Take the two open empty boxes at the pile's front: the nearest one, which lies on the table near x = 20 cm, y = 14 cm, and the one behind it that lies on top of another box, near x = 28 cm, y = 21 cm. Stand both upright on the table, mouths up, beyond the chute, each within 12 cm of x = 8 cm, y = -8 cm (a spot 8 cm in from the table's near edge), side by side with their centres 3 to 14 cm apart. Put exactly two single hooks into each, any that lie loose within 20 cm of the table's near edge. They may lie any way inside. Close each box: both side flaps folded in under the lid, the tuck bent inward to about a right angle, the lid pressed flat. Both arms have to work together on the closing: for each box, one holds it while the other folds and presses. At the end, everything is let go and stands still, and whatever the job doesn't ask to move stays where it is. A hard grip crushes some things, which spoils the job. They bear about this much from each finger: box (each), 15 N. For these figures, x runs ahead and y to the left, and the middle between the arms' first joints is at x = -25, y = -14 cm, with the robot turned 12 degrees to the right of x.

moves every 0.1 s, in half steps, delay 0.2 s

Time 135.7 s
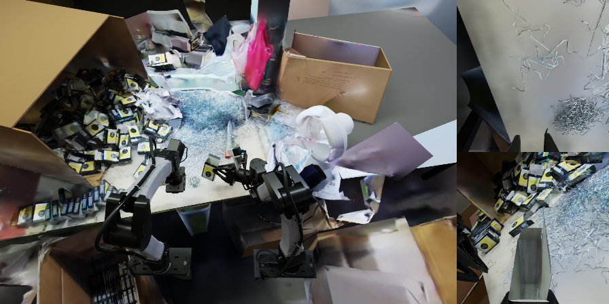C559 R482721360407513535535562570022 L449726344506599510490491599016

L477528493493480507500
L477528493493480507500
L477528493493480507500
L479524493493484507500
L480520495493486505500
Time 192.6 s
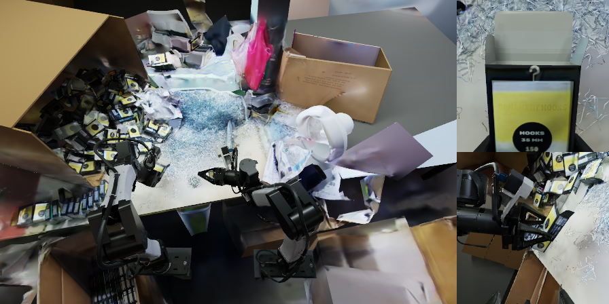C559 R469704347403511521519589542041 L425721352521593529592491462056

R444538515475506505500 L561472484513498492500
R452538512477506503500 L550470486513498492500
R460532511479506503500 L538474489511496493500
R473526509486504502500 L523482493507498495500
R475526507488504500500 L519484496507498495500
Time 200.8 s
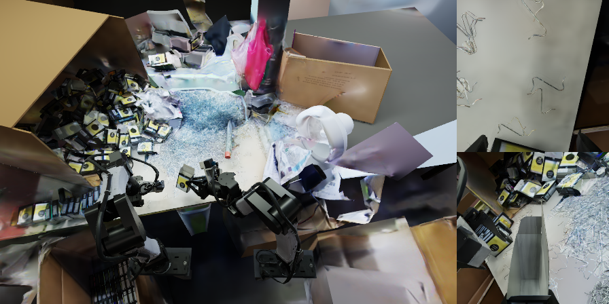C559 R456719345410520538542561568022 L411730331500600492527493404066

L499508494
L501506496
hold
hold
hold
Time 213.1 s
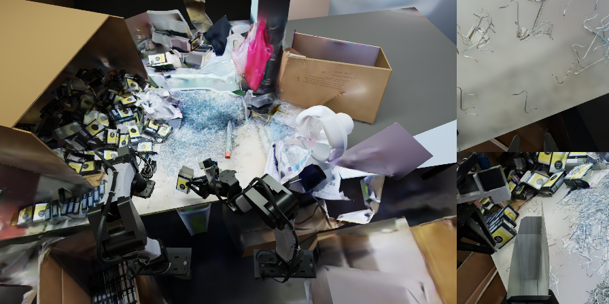C559 R456721345407519530535562570022 L420726334512599496597487480016

L489522489497510506500
L489522489497510506500
L491518491497510506500
L493514493495506505500
L493510495495504505500
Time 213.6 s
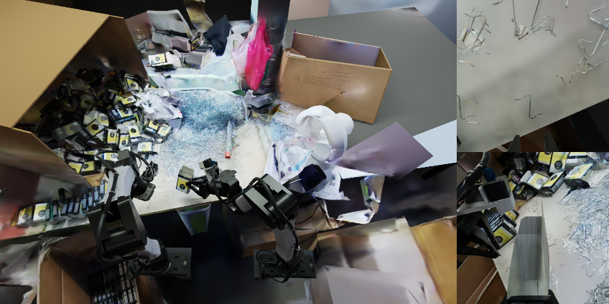C559 R456721345407519530535562570022 L419730333510599495596489473016

L495508495
L495508495
L497508496
L497508496
L497508496
L498506498
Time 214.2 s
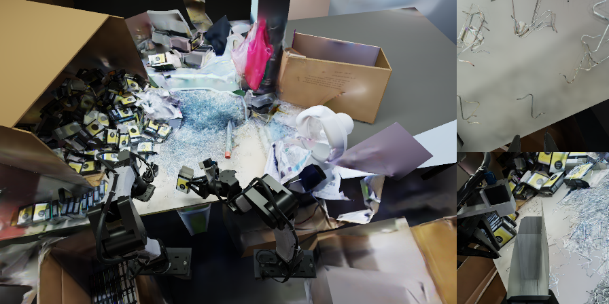C559 R456721345407519530535562570022 L418730333509599495595490471016

L500506498
L502504498
hold
hold
hold
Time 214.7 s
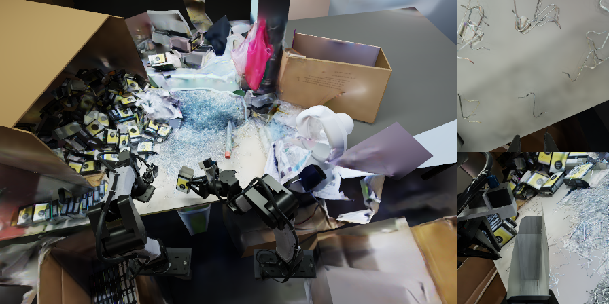C559 R456721345407519530535562570022 L418731332508599493595491471016

L500514498500502498500
L501528496
L501540490500506498500
L502544488498508500500
L501540490498506500500
L499536494
L499522496
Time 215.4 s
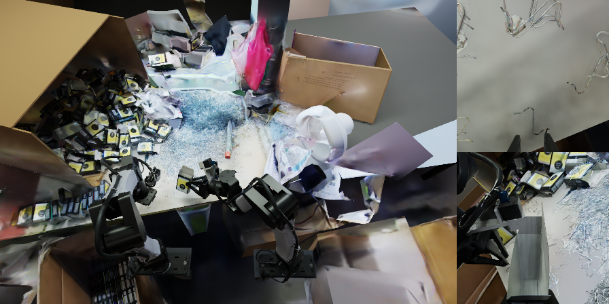C559 R456721345407519530535562570022 L418738332507600494594491468016

L499508496
hold
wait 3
L498508500
L498518500
L500514498500500500484
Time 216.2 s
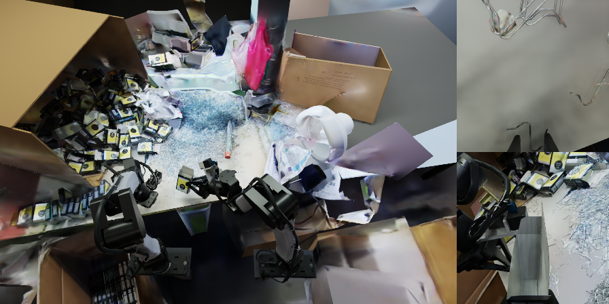C559 R456721345407519530535562570022 L418742331508599493594491467016

L501512496498500498484
L501512492
L501512492
L501512492
L501512492
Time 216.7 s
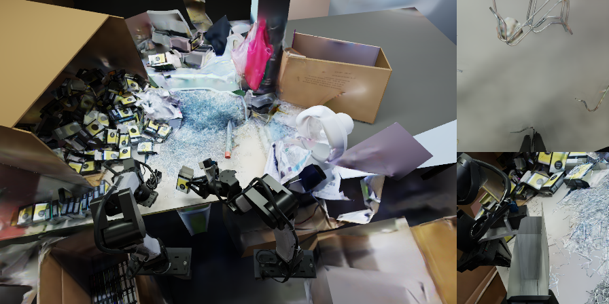C559 R456721345407519530535562570022 L418742332507600495594492467001

L501512492
L501512492
L501494496
L500474500
L503446508498486498499
L504418529504472497499
L507406541510458497499
L514404546515450496499
L529412552515446494499
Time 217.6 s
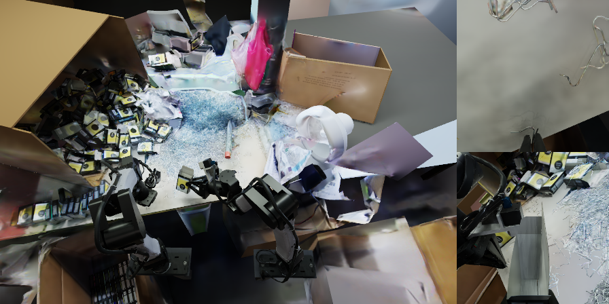C559 R456721345407519530535562570022 L419736330510599488596487473002

L543414558515444492499
L557418570515444490499
L565420577513440490499
L572424582512440487499
L574430580508438485499
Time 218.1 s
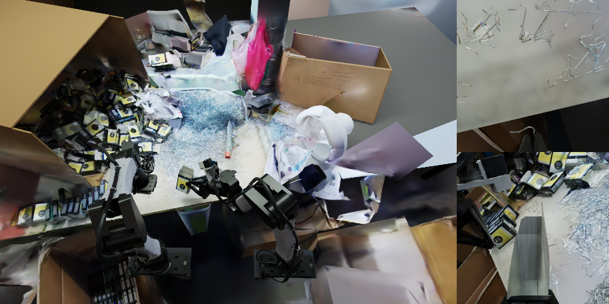C559 R456721345407519530535562570022 L424721338514599495599486503002

L577434577506438485499
L577432577506438485499
L580438569504438484499
L581446561504440484499
L565460543502452486499
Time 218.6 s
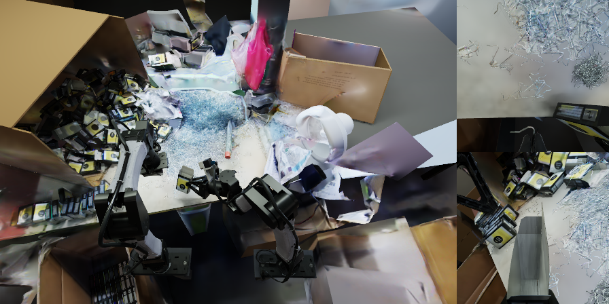C559 R456721345407519530535562570022 L436709354519598505592481534002

L564478520502460488499
L562488506501468490499
L565494498501472492499
L557496495501476492499
L546494490501480492499
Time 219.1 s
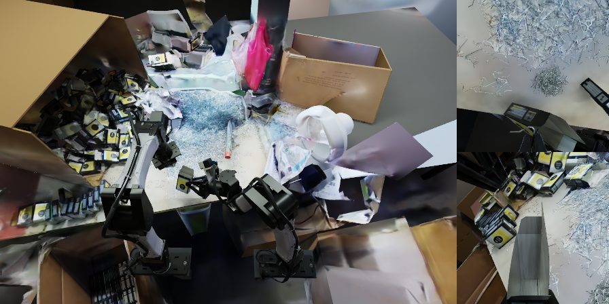C559 R456721345407519530535562570022 L447705360521597510580477555002

L538490491503484494499
L534488490505486495499
L532486490505490495499
L528486489505490495499
L527486491505492495499
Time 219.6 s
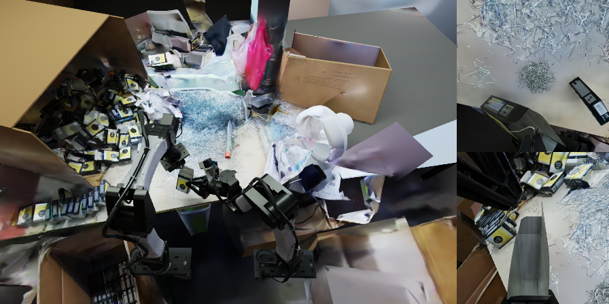C559 R456721345407519530535562570022 L453707359521597511574477563002

L529486492505492495499
L525486493505494495499
L519484492504496497499
L515484494504496497499
L515482496506498497499
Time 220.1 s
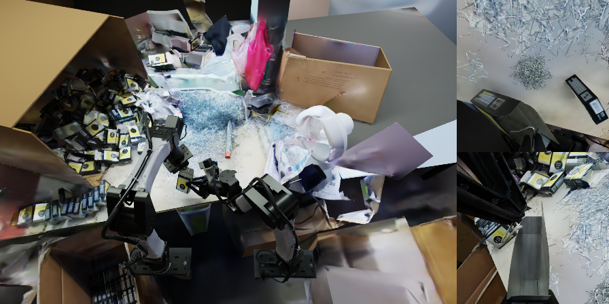C559 R456721345407519530535562570022 L456708358521597512572476566002

L513482496506498497499
L513482496506500497499
L508486497
L506492499
L504498499
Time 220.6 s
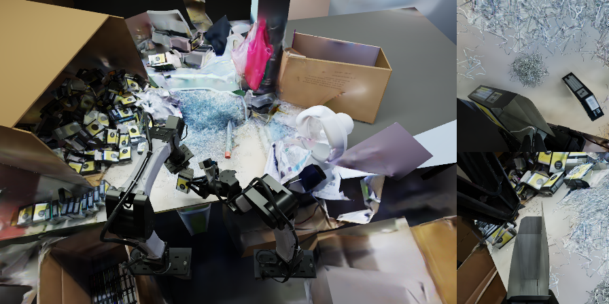C559 R456721345407519530535562570022 L457706358522597514571474566002

hold
hold
hold
hold
L497510496
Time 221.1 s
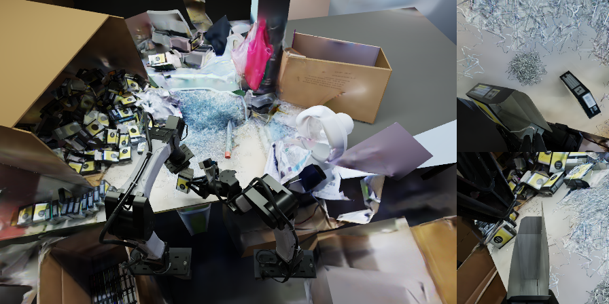C559 R456721345407519530535562570022 L458705358523596515571474566002

L493522493501500496499
L487528488
L486530486499502494499
L485518492
L486506498
L492498503502500498514
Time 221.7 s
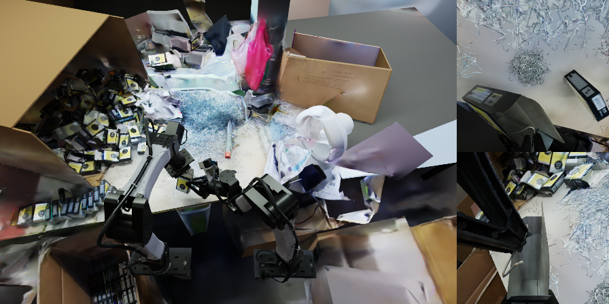C559 R456721345407519530535562570022 L458710355525596514570472566002

L491498505502500500509
L490498503502500500505
L490500503
L490500503
L494500501
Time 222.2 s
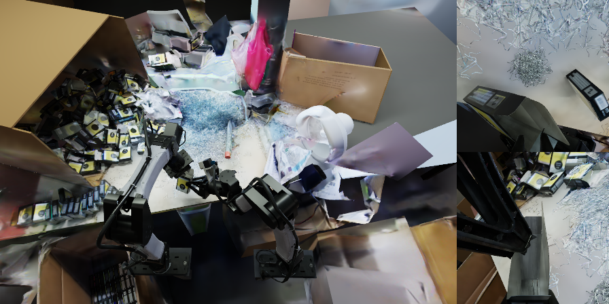C559 R456721345407519530535562570022 L457711355526595514570471565011

hold
hold
hold
L494480497
L491460495
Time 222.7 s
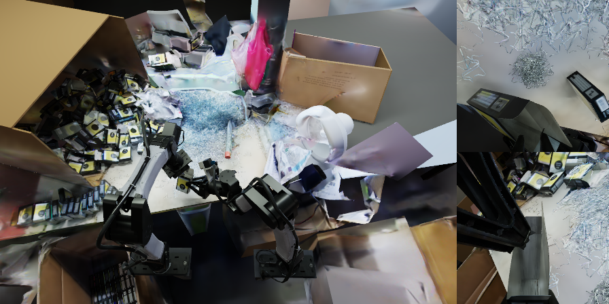C559 R456721345407519530535562570022 L456711355526595515570471565011

L474440501
L460424515508500499500
R514506498515498494500 L468438516518510502540
R531512496530496490500 L483458506525522507540
R545520492542494485500 L507480491531532512540
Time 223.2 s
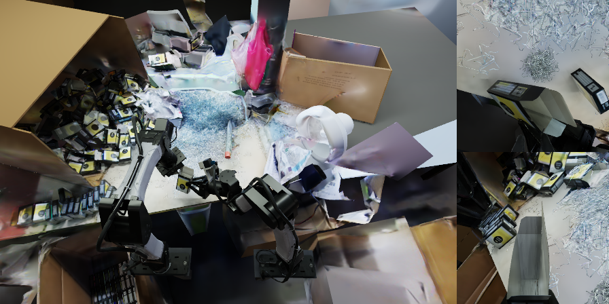C559 R456721345407519530535561571022 L451704354526596514569472566021

R554524489549492482500 L519498480532536516523
R553522483553488481500 L526512471528536520511
R553520481555486479500 L530516472527536524500
R551516480557486479500 L526516473529536524500
R551512480561486482500 L524516473529534526500
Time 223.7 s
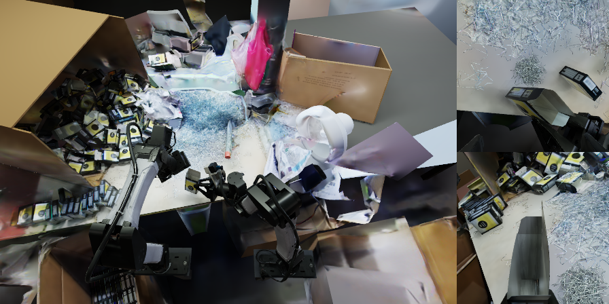C559 R464726345408520533538539584022 L454700351526591531581462544073

R543516481554486485500 L522516473529534526500
R537530483544488486500 L523518475529534526500
R522542483526490489500 L523520479531532526500
R514550484511492491500 L523522481531532526500
R508534485503494494500 L522526483529532526500
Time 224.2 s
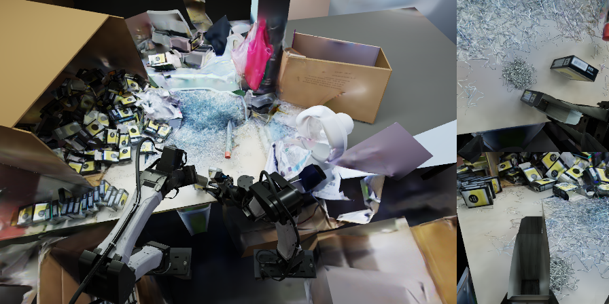C559 R473729344408517534536506593022 L462702345526585547592464513073

R508520489 L522530485529530526500
R507510491 L519532490527528526500
R507510491 L515532494523524525500
R507510491 L511528495519520523500
R507510491 L506522497514514518500
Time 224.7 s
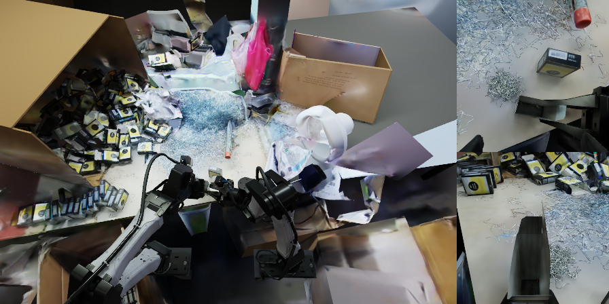C559 R473733343407518533534502594022 L468707340529575559595474485073

R507510491 L504518499512510516500
R505510491 L506516499510510513500
R503510492 L508518497510510513500
R503508494 L510518497510512513500
R503508496 L510518499510512513500
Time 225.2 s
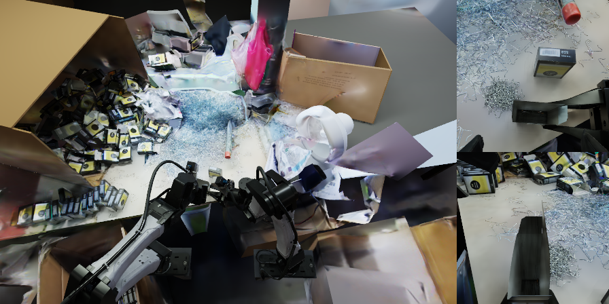C559 R474734342407518532533501594022 L471711340531570564595483473073

R503508496 L504514499507508511500
R503508496 L500510498503504508500
R501506496 L500504500503500506500
R501508496
R501506496
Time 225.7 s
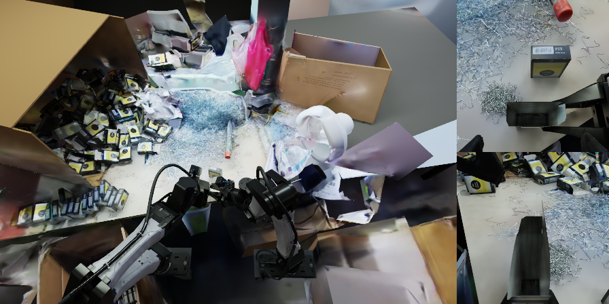C559 R474734342407518532533501594022 L472713339532568566594488467073

R501506496 L500504500
R501506496 L500504500
R501506496 L500504500
R500506498 L500504500
R500504498
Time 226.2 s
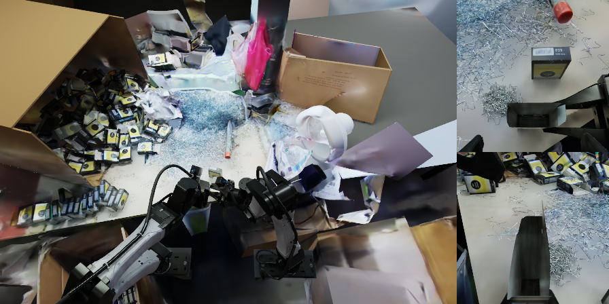C559 R474734342407518532533501594022 L472713339531568567594490467073

hold
hold
hold
L505512507
L507522511
L508534513
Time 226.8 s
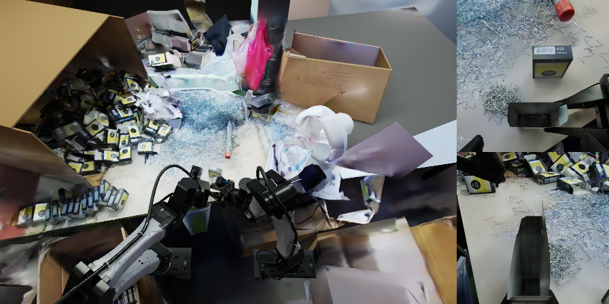C559 R474734342407518532533501594022 L472713339530568567594491467073

L506540513498500502500
L506538513
L506534513500500502500
L503522506
L498514500
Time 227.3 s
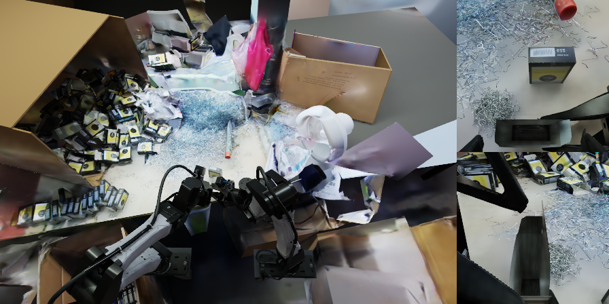C559 R474734342407518532533501594022 L474720343531567568594490467073

hold
hold
hold
hold
L500498500500500500489
L500498500500500500489
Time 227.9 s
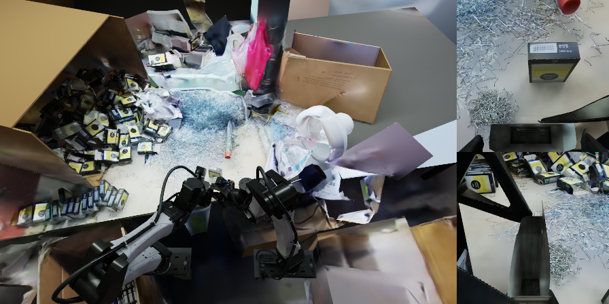C559 R474734342407518532533501594022 L474722343530568567594491467073

L500498502500500500495
hold
hold
hold
L500498500500500500462
L500498500500500500462
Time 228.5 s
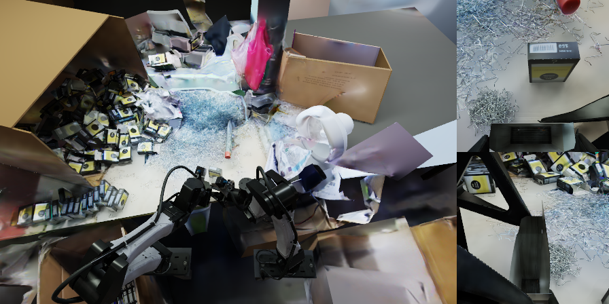C559 R474734342407518532533501594022 L474722343530568567594491467062

L504500499500500498481
L504500499
L504500499
L504500499
L504510499
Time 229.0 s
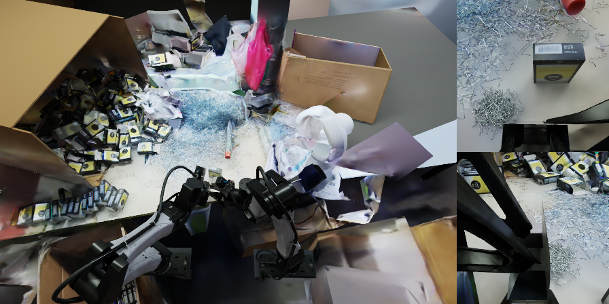C559 R474734342407518532533501594022 L474722344528567568595493468025

L504520501
L501524496
L497522494
L495490491
L492468487500500500500
L485454476515500494504
